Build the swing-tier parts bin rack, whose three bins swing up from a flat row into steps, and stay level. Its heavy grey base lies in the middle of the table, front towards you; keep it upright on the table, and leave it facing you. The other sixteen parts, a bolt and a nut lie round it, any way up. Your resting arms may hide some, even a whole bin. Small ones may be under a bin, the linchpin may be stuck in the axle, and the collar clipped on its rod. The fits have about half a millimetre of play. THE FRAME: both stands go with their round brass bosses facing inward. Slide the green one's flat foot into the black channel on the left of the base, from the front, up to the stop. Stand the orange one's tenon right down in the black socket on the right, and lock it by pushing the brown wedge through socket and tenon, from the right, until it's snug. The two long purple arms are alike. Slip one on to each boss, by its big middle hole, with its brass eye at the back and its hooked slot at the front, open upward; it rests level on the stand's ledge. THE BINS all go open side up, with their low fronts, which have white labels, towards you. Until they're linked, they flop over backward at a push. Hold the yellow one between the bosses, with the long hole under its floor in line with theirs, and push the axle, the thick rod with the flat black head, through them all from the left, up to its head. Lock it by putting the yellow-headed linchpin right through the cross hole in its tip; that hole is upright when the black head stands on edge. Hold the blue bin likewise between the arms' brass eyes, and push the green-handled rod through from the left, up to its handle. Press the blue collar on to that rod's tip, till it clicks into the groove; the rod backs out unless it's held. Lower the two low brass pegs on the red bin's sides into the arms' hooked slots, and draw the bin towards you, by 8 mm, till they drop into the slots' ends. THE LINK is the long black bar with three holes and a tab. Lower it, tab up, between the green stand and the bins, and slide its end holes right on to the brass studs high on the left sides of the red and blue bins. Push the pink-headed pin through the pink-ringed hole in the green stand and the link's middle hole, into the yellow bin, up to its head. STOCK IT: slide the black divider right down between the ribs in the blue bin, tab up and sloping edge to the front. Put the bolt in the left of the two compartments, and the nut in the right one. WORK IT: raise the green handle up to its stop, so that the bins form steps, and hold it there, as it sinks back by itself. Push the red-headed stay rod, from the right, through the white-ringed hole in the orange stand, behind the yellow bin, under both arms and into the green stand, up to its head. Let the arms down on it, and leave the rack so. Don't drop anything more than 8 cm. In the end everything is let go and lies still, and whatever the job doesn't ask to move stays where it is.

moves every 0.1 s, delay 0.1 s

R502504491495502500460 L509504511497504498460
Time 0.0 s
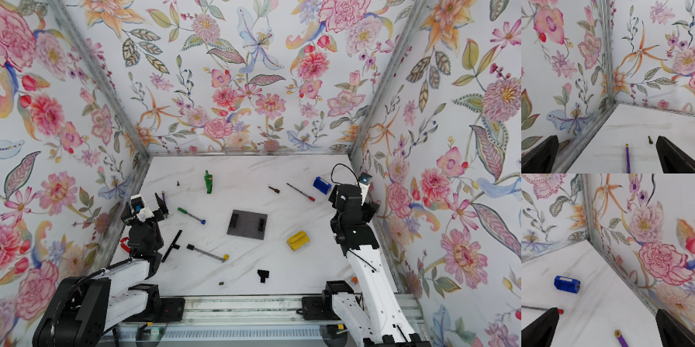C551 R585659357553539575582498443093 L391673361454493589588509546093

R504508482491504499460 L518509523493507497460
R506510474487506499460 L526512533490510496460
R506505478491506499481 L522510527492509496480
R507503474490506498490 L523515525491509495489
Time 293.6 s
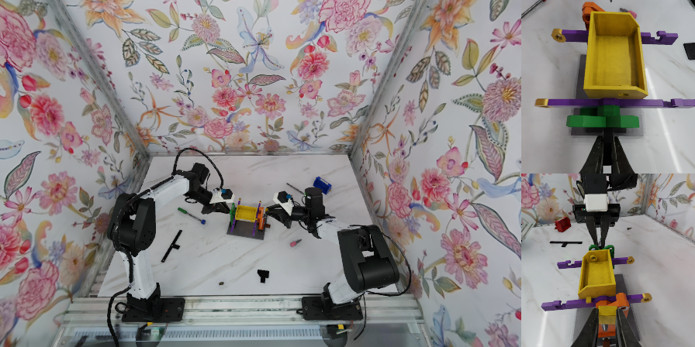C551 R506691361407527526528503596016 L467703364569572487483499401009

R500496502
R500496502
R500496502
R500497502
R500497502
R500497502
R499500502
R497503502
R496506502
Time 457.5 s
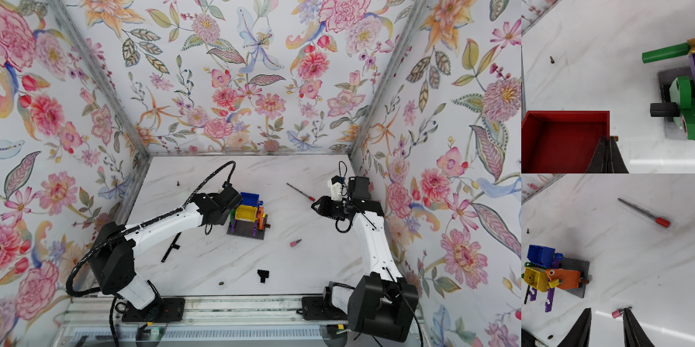C551 R554683358456575549586550499031 L455691361477578558588542478002

L543456496520498477498
L544456495519498476498
L541456494518498476498
L543461491517498475498
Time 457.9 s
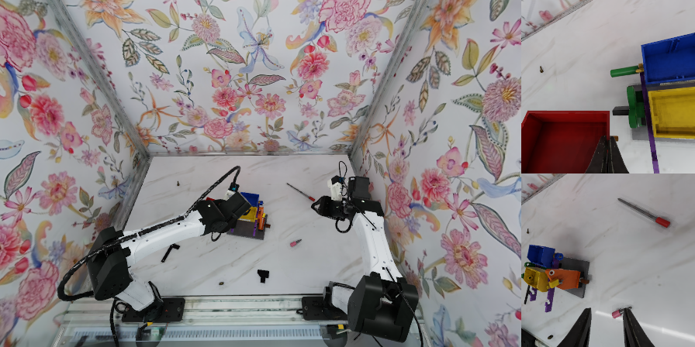C551 R554683358456575549586550499031 L466686357488574567593532481002

L544466489517498473498
L540470490515498474498
L538476486514498474498
L535481485512498474498
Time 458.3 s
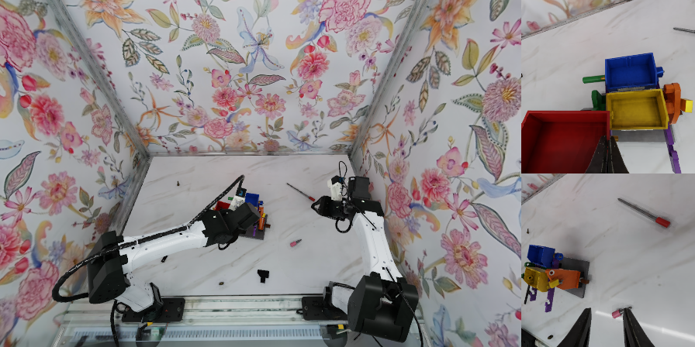C551 R554683358456575549586550499031 L477683352500569573596520481002

L533482484512498475498
L526479491510498478498
L521480497509497480498
L518483499508497481498
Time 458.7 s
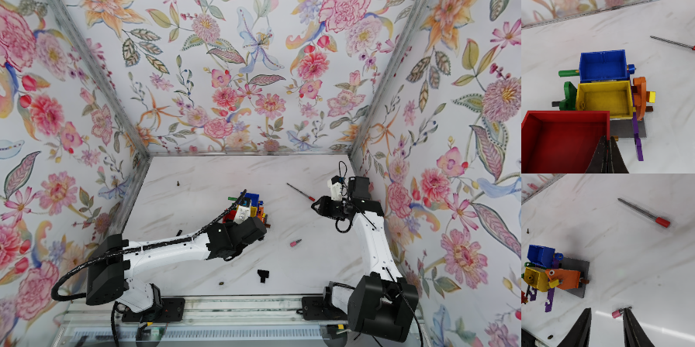C551 R554683358456575549586550499031 L486686346511564576598507480002

L516487498508498483498
L515488498507498485498
L516486498507499485498
L516484499507499486498
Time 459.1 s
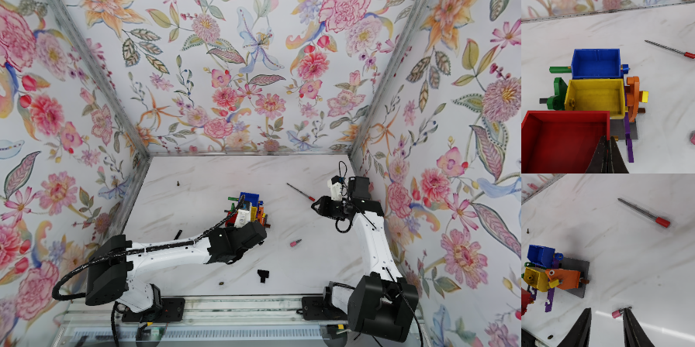C551 R554683358456575549586550499031 L488688345514562577598500482002

L515487499506499487498
L514487499506499488498
L514489499506499488498
L512489500505499490498
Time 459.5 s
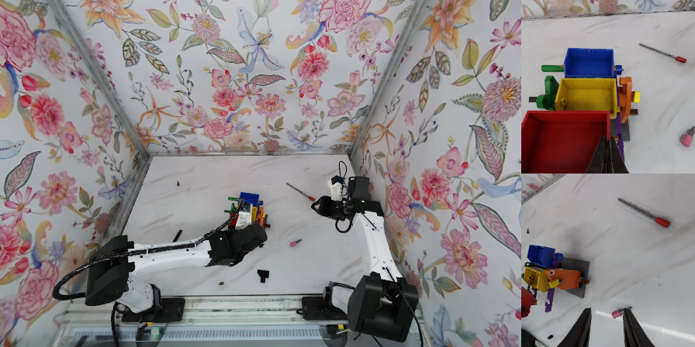C551 R554683358456575549586550499031 L490689345518559578598495481002

L511487500505499491498
L510486501505498492498
L509486501504499493498
L508487501504499493498
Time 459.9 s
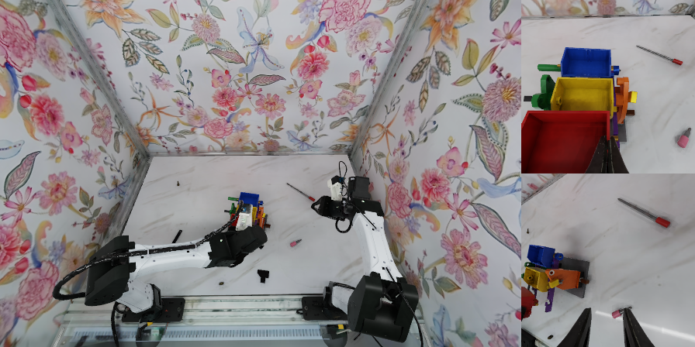C551 R554683358456575549586550499031 L491689345519558579598493481002

L508487501504499493498
L508487501504499493498
L508487501504499493498
L508487501504499494498
L508487501504499494498
L508488501504499494498
L507488501504499494498
L508487501504499494498
L507488501504499494498
L508488501504499494498
L507488501504499494498
L508487501504499494498
L508487501504499494498
L508488501504499494498
L508487501504499494498
L507487501504499494498
L507488501504499494498
L508487501504499494498
L508487501504499494498
L508487501504499494498
L507487501504499494498
L508487501504499494498
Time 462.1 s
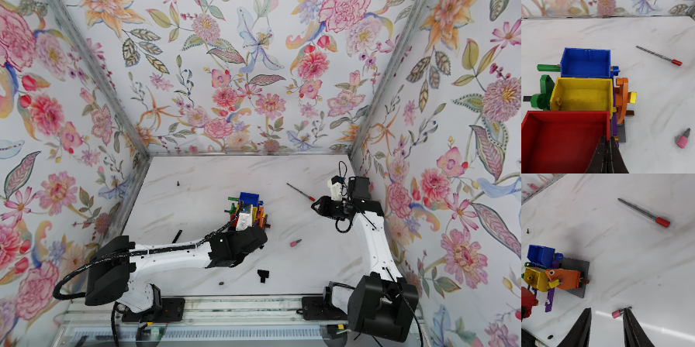C551 R554683358456575549586550499031 L491689345519558579598493482002

L507488501503499494498
L506489500503499494498
L506489500503499494498
L506489500503499495498
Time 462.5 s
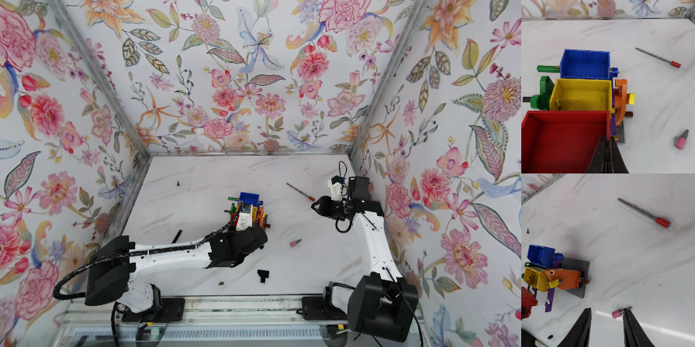C551 R554683358456575549586550499031 L492689345519557580598492482002

L506490500503499495498
L506490500503500495498
L506490501503500495498
L506490500502500495498
L505491500502500496498
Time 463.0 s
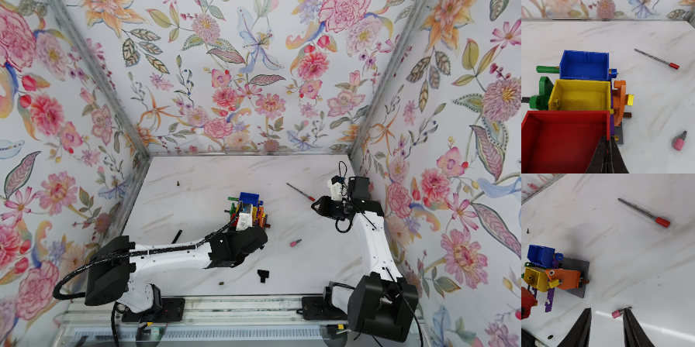C551 R554683358456575549586550499031 L492688345520556580598491482002

L505491500502500496498
L505491500502500496498
L505491500502500496498
L505491500502500496498
L505491500502500496498
L505492500502500496498
L504492500502500497498
L502493501502499497498
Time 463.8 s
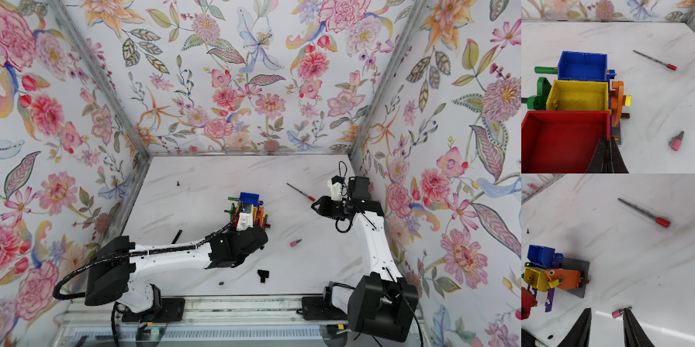C551 R554683358456575549586550499031 L493688345521556580598490482002

L501494501
L501494501
L501495500
L501495500
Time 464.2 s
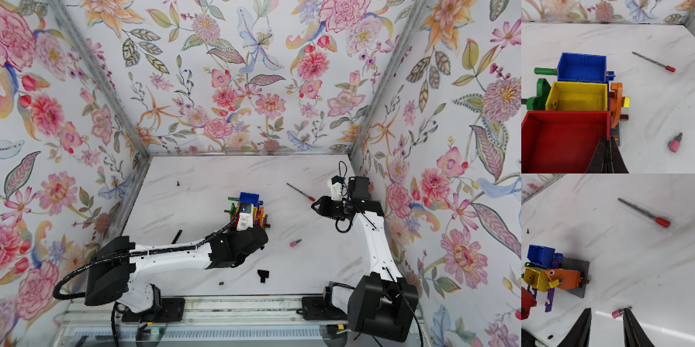C551 R554683358456575549586550499031 L493687345521555581598489482002

L501495500
L501495500
L501495501
L501495501
L501496501
L501496500
L501496500
L500496500
L500496501
L500496501
L500496501
L500500502
L499502503
L499505504500499500498
L498509503
L499512502
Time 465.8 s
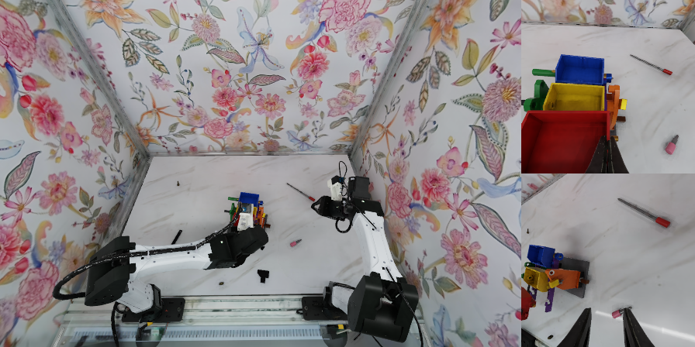C551 R554683358456575549586550499031 L494687345522554582598487482002

L499515502
L498515501
L498512501
L498509501
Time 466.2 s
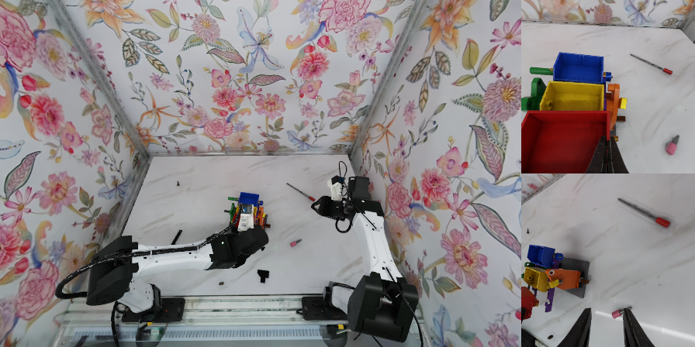C551 R554683358456575549586550499031 L494688345522553582597487482002

L498508501
L498508501
L498509501
L498509501
L498509501
L497509501
L497509501
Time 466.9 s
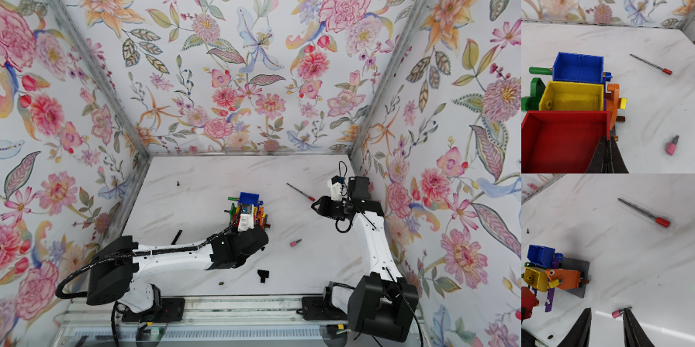C551 R554683358456575549586550499031 L494688345522553582597487482002

L497508501
L498506501
L498506501
L498505501
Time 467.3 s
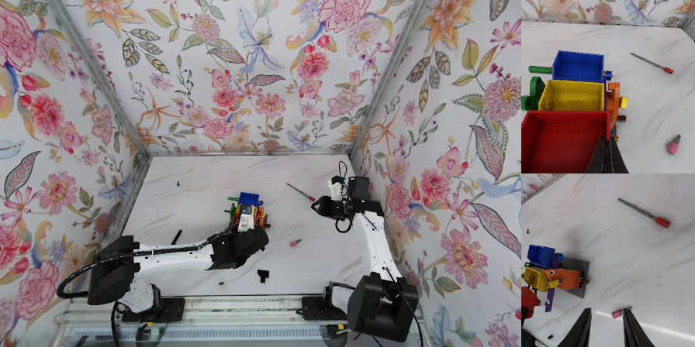C551 R554683358456575549586550499031 L494689345522554582598487482002

L498504501
L498504501
L498504501
L498504501
L498503501
L498502501
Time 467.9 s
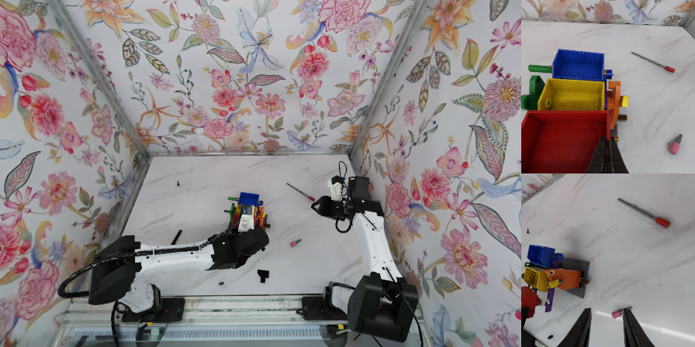C551 R554683358456575549586550499031 L494690345522554581598488482002

L499501501
L498501501
L498501501
hold
hold
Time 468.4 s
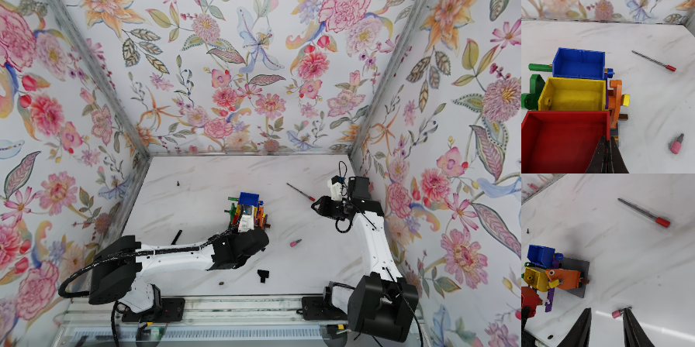C551 R554683358456575549586550499031 L494690345521554581598488482002

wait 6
L501502499
L502505498
L502508498501501500498
L502507498
L502505498
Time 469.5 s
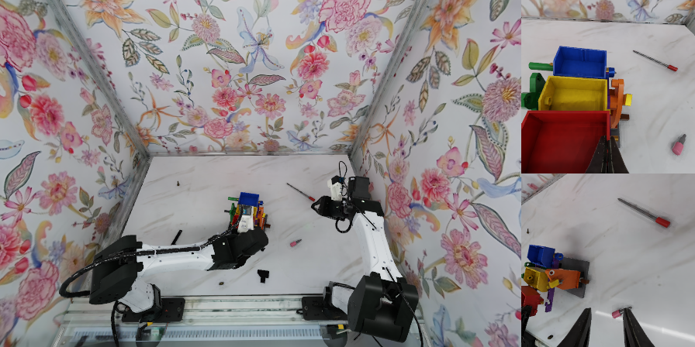C551 R554683358456575549586550499031 L493692345521554581598488483002

L504500498
L504499498
L503500498
L502500499
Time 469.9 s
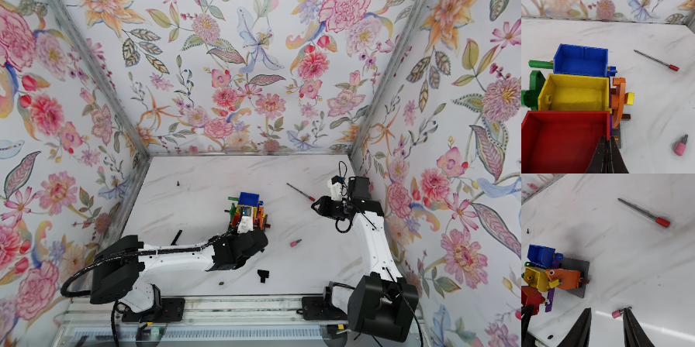C551 R554683358456575549586550499031 L493692345521554582598488483002

L502500499
L503500498
L503500498
L503500498
L503500498
L503500498
L503500498
L502500499
L502500499
L502500499
L502500499
L502500499
L502500499
L502500499
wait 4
L499500502
L496500504
L495500504
L495500502
L498500501500501502498
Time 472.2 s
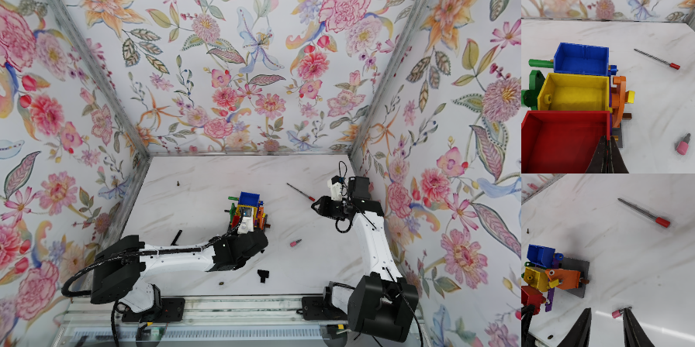C551 R554683358456575549586550499031 L493693345521554582598490482002

L500501500500501505498
L501500500500501505498
L502502500501501508498
L502502500501501509498
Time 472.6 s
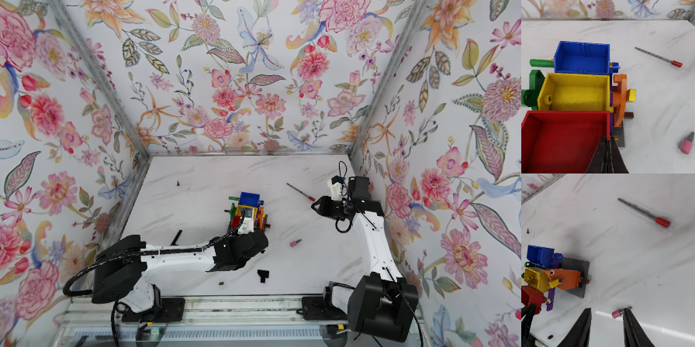C551 R554683358456575549586550499031 L493694345520554582598493481002

L502502500501500508498
L500502500501500507498
L500501500500500504498
hold
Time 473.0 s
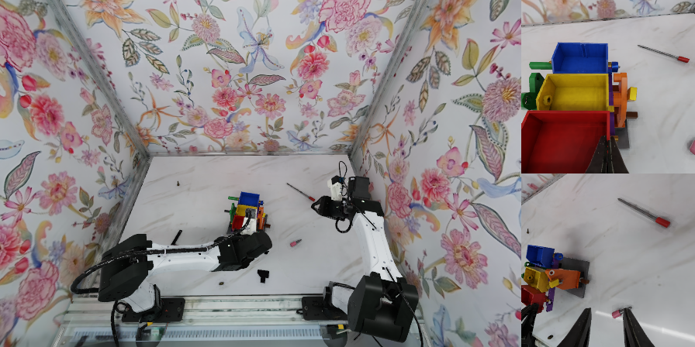C551 R554683358456575549586550499031 L493695346516554583598500481002

hold
hold
L499500500499499501498
L499501499500498500498
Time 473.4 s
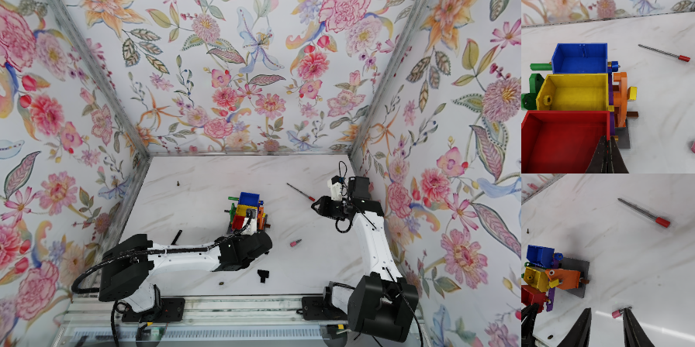C551 R554683358456575549586550499031 L493695346516554583598501481002

L499502499
L499504500
L499505500
L499505500
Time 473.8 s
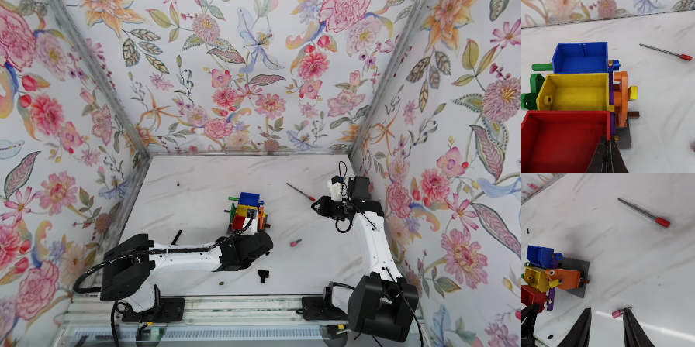C551 R554683358456575549586550499031 L493695346515554583598502481002

L499504499
L499503499
L498503499
L498503499
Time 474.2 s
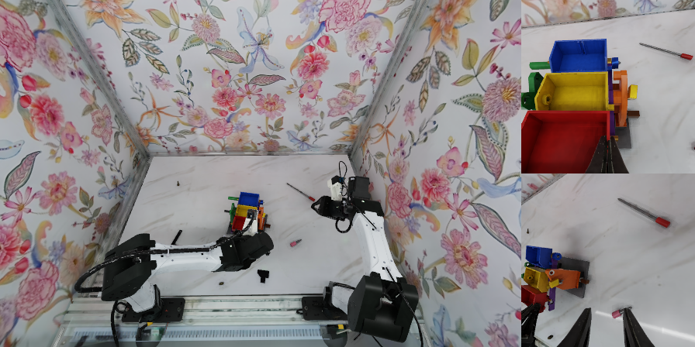C551 R554683358456575549586550499031 L494696345514554583598502481002

L498503499
L498503499
L498503499
L498503499
L498503499
L498503499
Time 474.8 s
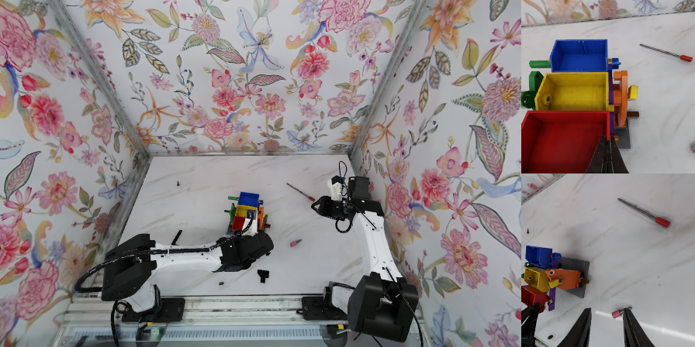C551 R554683358456575549586550499031 L494696345514554583598501483002

L498503499
L499502499
hold
hold
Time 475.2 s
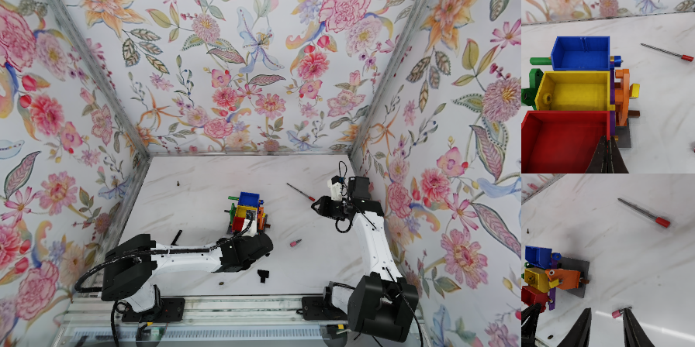C551 R554683358456575549586550499031 L493697345514554583599500483002

hold
L499500503499499501498
L498499505
L498499505
L500498503
L501498503
L500498503
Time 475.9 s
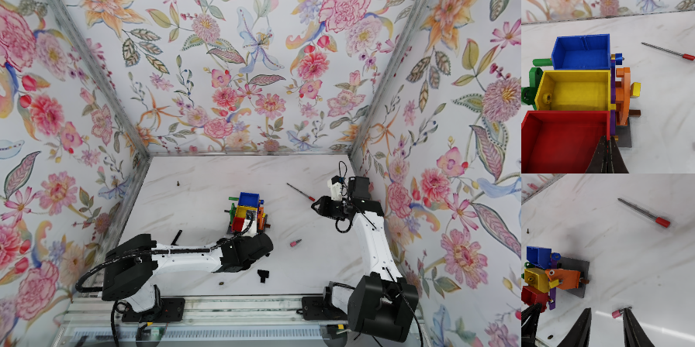C551 R554683358456575549586550499031 L493697345514554583599501483002

L500498503
L500498503
L502498501
L503498500
L502498500
L502497500
L503496499
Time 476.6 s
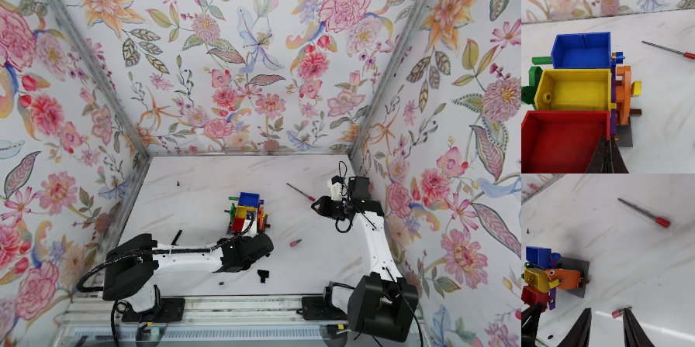C551 R554683358456575549586550499031 L493698345513554583599501483002

L503496499
L502496499
L502496500
L502496500
L502496500
L502496500
L502496500
